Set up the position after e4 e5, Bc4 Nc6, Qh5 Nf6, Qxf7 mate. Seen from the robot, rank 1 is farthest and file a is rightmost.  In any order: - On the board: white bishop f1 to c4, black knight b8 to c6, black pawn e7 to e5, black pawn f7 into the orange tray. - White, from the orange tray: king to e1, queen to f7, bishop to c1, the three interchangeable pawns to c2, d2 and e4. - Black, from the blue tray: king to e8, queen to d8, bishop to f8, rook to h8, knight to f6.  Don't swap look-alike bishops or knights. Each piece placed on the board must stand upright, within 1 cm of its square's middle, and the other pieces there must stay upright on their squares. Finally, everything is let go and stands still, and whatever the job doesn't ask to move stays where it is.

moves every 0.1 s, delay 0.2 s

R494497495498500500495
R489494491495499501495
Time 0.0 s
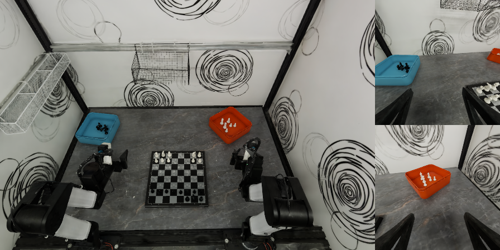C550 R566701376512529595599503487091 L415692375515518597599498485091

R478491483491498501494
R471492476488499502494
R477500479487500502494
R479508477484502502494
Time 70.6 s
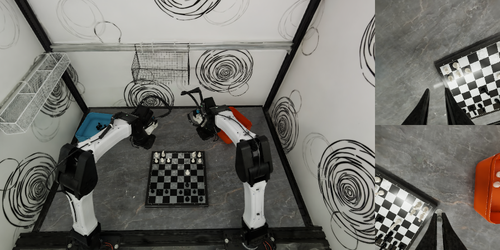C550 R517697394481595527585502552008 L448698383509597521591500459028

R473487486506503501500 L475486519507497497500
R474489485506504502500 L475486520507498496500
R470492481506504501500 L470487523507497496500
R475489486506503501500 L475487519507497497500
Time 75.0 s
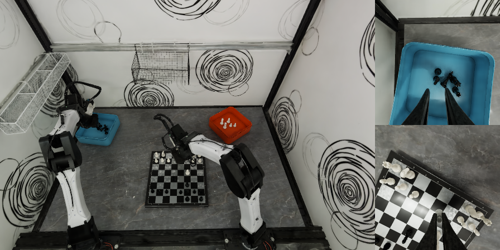C550 R489710373482593531586500550008 L367709427499589546600501500028

L499505505
L498505505
L499504506
L499504506
L498503506
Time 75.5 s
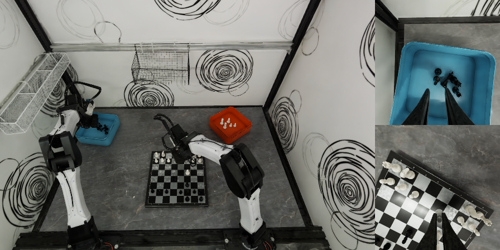C550 R489710373482593531586500550008 L367710427499589546600501500028

L498504506
L498504506
L498504506
L498504506
L499504506
L498502505
L499499504
L499497504
L499497504
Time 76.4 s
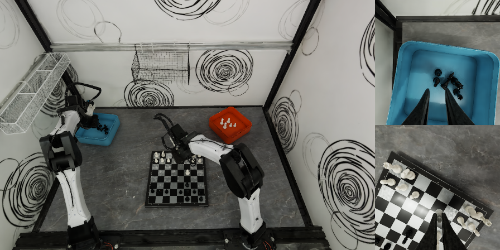C550 R489710373482593531586500550008 L367711427500588547600500500028

L499497503
L499497503
L499497503
L499497503
L499497503
L499497503
R500504500 L499503505
R500508500 L498507507
R500510500 L498509508
R501512499 L498509507
R502513497 L498504507
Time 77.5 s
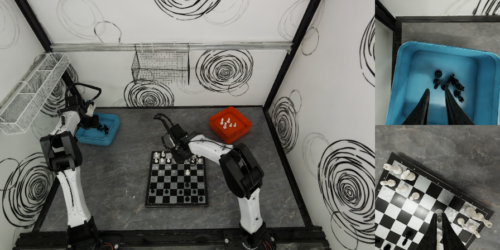C550 R489710374482593532586500550008 L367713428501588547600499500028

R504514496 L498499507503500501500
R504515495 L499501506503501501500
R505516494 L499505504
R505514495 L500506503
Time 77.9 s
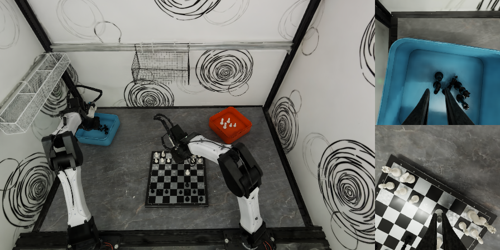C550 R488712374481593533586500550008 L366716429501588547600499500028

R505511494 L500506501
R504509495 L500505500
R504508495 L501504500
R505508494 L501503500
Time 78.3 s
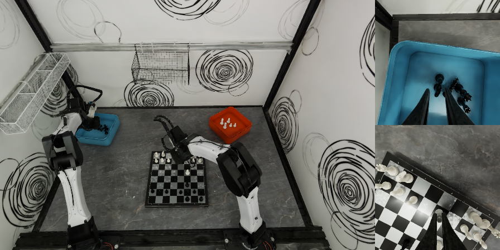C550 R488714374481593533586500550008 L366717430500588548600500500028

R505508494 L501503499
R505508494 L501503499
R505508494 L501503499
R505508494 L500503500
R505508494 L500502500
R504507495
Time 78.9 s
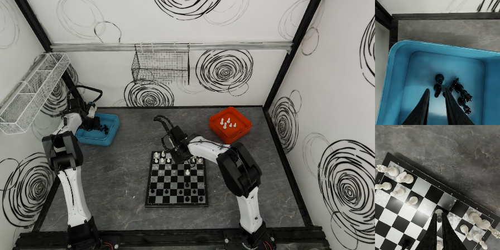C550 R488714375481592533586500550008 L366717430500588548600500499028

R503504497
R501502498 L500502500
R501502499 L500502500
R501501499
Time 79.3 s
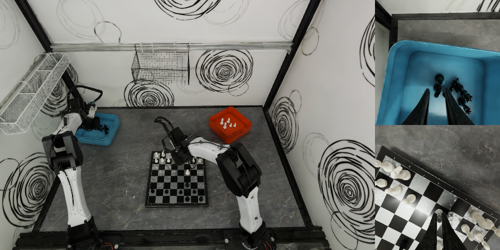C550 R489715373482593532586500550008 L366717430501588548600500499028

R501501499 L500502500
L500502499
R501501499 L500502499
R501501499
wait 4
R500500500500500500515 L500500500500499500495
R500500499500500500515 L500500500500499500495
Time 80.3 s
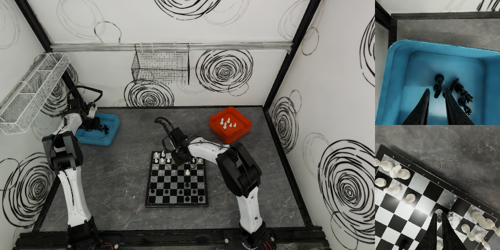C550 R489716373482593531586500550008 L366717430501588548600500499028

R500500500501500500510 L500500500500499500494
L500499500500500500494
L500499500500500500494
R499498501 L500499500500500500494
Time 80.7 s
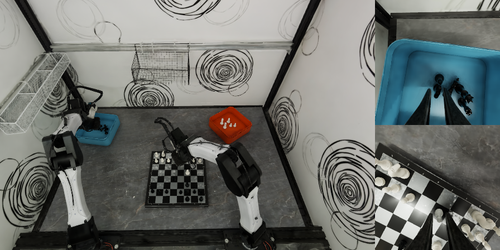C550 R489716373482593531586500550023 L366718430501588548600500499022

R499498501 L500499500500500500494
R499498500 L500499500500500500494
R499497500 L500499500500500500495
R499497500 L500499500500500500495
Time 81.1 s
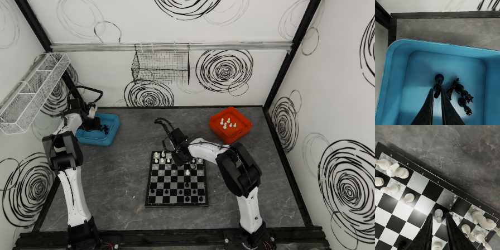C550 R489716373482593532586499550023 L366718430501588548600500499013

R499497501 L500499500500499500495
R500497501 L500499500500499500495
R500497501 L500499500500500500495
R499497501 L500499500500500500495
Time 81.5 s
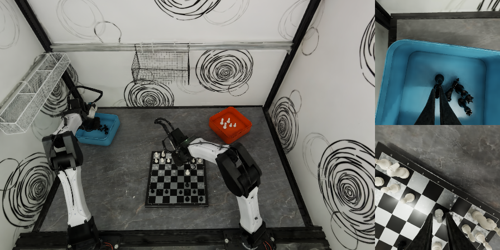C550 R489716373482593532586499550023 L366718430501588548600500499008

R500490501 L500491500500500500507
R500482501 L500484499
R500471501 L500472499
R499460501 L500462500
R509451511502503502495 L504446497
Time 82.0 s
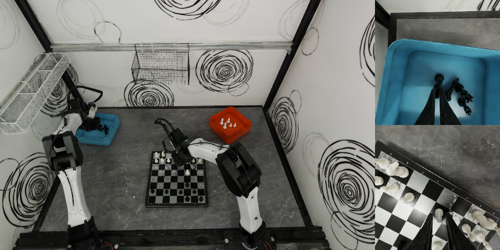C550 R489716372483594531586499550023 L366717429501588548600500499008

R521446519503506503495 L508438492
R532453525504509503500 L520446480499502500500
R539461529504510503500 L530449473500504500500
R539469527504509502500 L536451468501505500500
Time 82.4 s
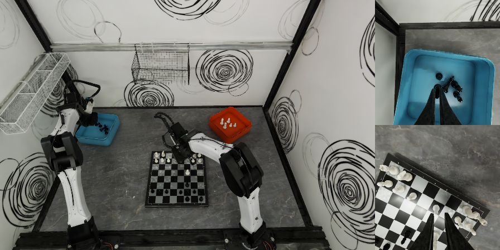C550 R491708376484593532588499547019 L366708430501588547600499499008

R525474518503505502500 L530457479503504501500
R523474520504505502500 L530465481504504501500
R525473524505505503500 L531475479504504501500
R531474528506506503500 L535480472503505501500
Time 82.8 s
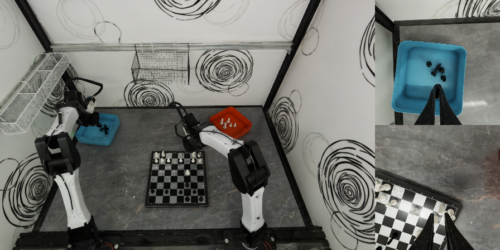C550 R503704384488593534593499536019 L375700421504589545600499495008

R526478523505505502500 L527474484506503501500
R526480524505505502500 L527469488508503502500
R525480526505505502500 L528471487509503502500
R529482530505506502500 L534476478507504502500
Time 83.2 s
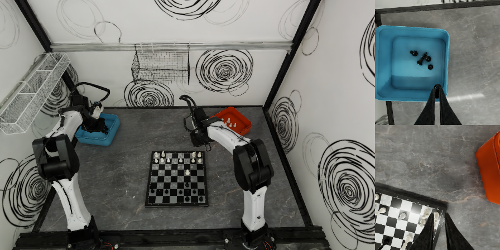C550 R514702391490592538596499527019 L385700412507590542599497489008

R525487525504505501500 L527477484506503502500
R527493524503505501500 L526475486507503502500
R527495525502505501500 L526477484507502502500
R530493530503506501500 L531481476506502501500
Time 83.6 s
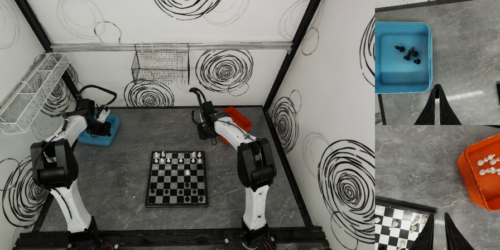C550 R521698398492590542598499520019 L395699405509590542599497484008

R524491526504505501500 L524479483506501501500
R526493524503505501500 L525478485507502501500
R527494525504506501500 L526480484507502502500
R531494531504507501500 L531484476505503502500
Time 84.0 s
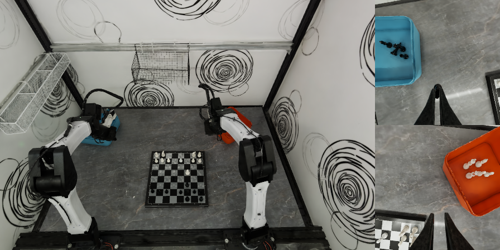C550 R530699405496590544599499511019 L404698398512590542598497480008

R526495526504505500500 L525483482505502501500
R528495527504506500500 L525481483506502501500
R528496527504506500500 L525483482506501501500
R532497532505507500500 L529485475505501501500
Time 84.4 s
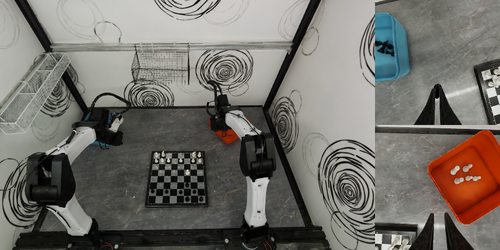C550 R539700412499589545600500504019 L414698390514590542597497474008

R526497525504506500500 L525485482505501501500
R529499524504507500500 L524485483505501500500
R529499526505507500500 L525486481505501500500
R532500531505508500500 L529488475504501500500
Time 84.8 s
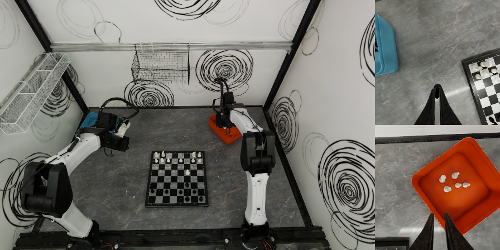C550 R547702419502588547600500497019 L423697383515589542595498470008

R526499526505507500500 L524487481504501500500
R525501522505507500500 L523486482505501500500
R522503519504506500500 L524488480504500500500
R522504523505506500500 L528490474504501501500
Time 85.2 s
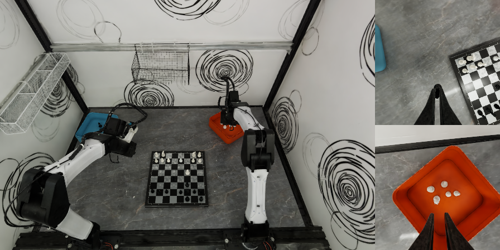C550 R555705426505588548600499490019 L432696376518589542594498465008

R517501521505505500500 L524488480504501500500
R515501515505504500500 L521489480504500500500
R511499512505503500500 L522491479503499500500
R509500513505503500500 L526493474503500500500
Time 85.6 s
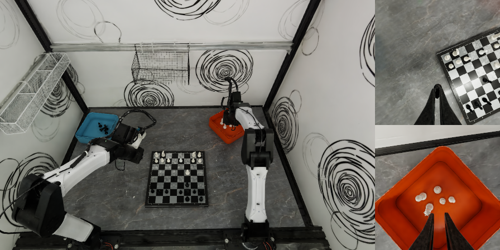C550 R559710429508587548599499486019 L442696368520589541592498460008

R508501510504502500500 L522492479503500500500
R508502508503502500500 L520494480503499500500
R508499506502502501500 L521496479503499500500
R507497505502502501500 L525499474503500500500
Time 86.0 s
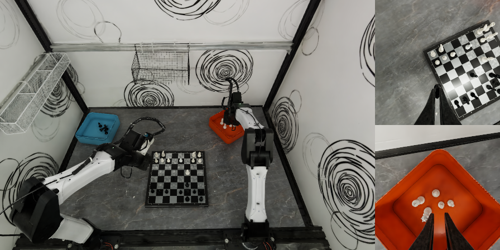C550 R560711431508586550599499485019 L451696361522589540590498456008

R507497505 L520496480504500499500
R506497505 L519497484505499499500
R505497505 L522498484505499498500
R505496505 L525501482505499499500
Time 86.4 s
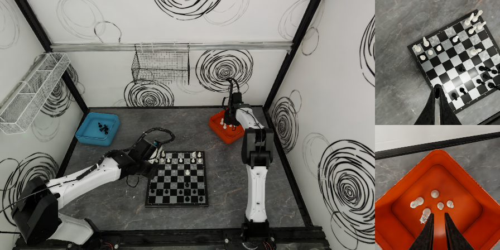C550 R561711431509586550599499484019 L460699352522590538588498452008

R505496505 L521501485504499499500
R505496505 L515505491504498499500
R505496505 L511509494503497500500
R505496505 L509511494503497500500
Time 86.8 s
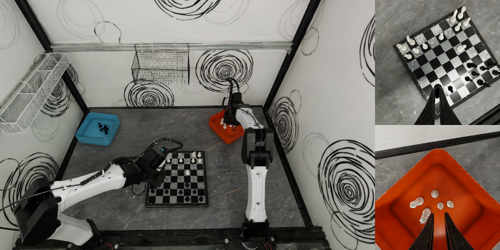C550 R561711431509586550599499484019 L468700346525589538586498449008

R505496505 L510509494503498500500
R505496505 L508505496503498499500
R503495505 L505502500504498499500
R501494505 L503502501504498500500
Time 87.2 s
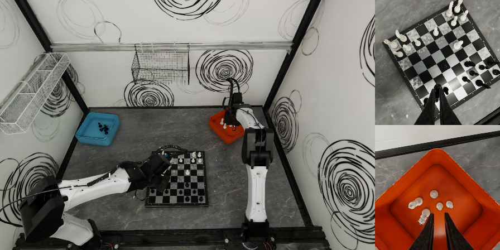C550 R561712431509586550599499483019 L471705343525589538586498449008

R500495504 L501504501503498500500
R500495504 L502505501503498501500
R500496503 L501506500503498501500
R500496503 L501506500503498500500
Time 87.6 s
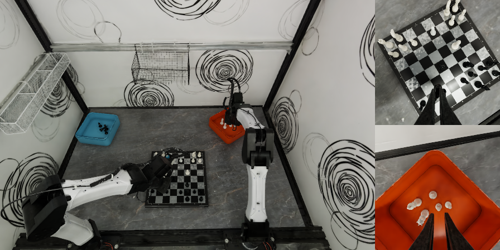C550 R562711432509586550599499483019 L472706342525589539586498449008

R500496503 L500503501503498500500
R500496503 L500500502503498500500
R500496503 L500497503503498500500
R500496503 L500497502503498500500
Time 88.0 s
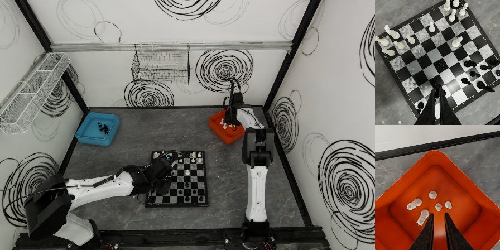C550 R562711432509586550599500483019 L473709342525589539586498449008

R501496503 L499498502503499501500
R501496503 L499498502503499501500
R501497502 L499498502503499501500
R500498502 L499498502503499501500
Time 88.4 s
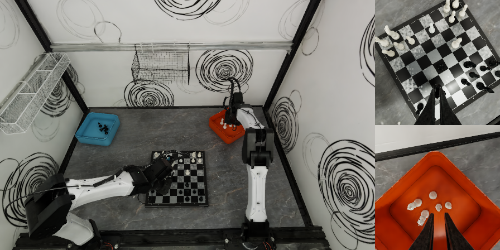C550 R562711432509586550599500483019 L473709342526589539586498449008

L499498502503499501500
L498498501502499501500
L498498501502499501500
L498498501
L498498501
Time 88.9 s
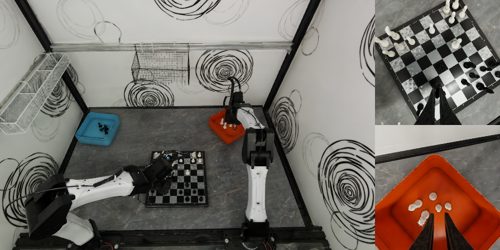C550 R562710433509585551599500483019 L473709342526588539586498449008

L498498501
L498498501
L498498501
L499498500
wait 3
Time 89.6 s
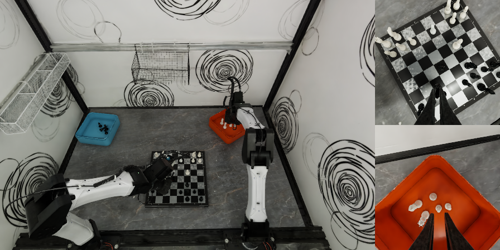C550 R562710433509585551599500483019 L473709342525588540586499449008

hold
R500507501 L500503500
R500513502 L500507500
R500515502 L500509500
R500516501 L501509501
R500515500 L502509502
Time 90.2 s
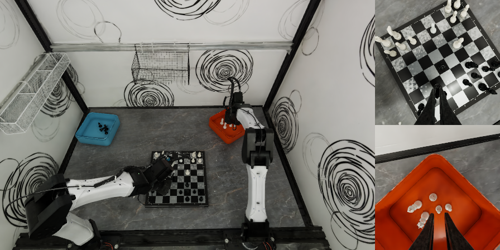C550 R562712433509585551599500483019 L473709342524588541586500449008

R500515499 L503508502
R500517498 L502508502
R500519496 L502508502
R500519496 L502508501
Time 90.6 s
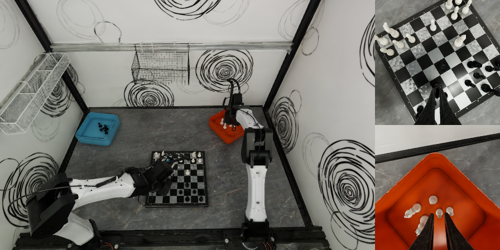C550 R562714434509585552599500483019 L473711342524588541586500449008

R500516496 L501507501
R500512497 L502505501
R500509497 L502504501
R500508496 L502503501
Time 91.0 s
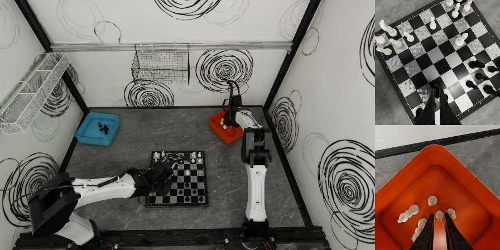C550 R562717434509585552599500483019 L473713342524588541586499449008

R500508496 L501503501
R500509496 L501503501
R500509495 L501503501
R500508495 L501503501
R500508495 L501503501
R500508495 L501503501
R500508495 L501503501
R500508495
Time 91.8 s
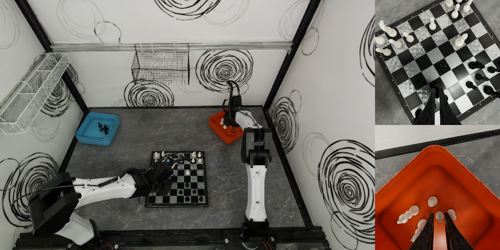C550 R562717434509585552599500483019 L473713342525588541586499449008

R500507496
R500503498
hold
hold
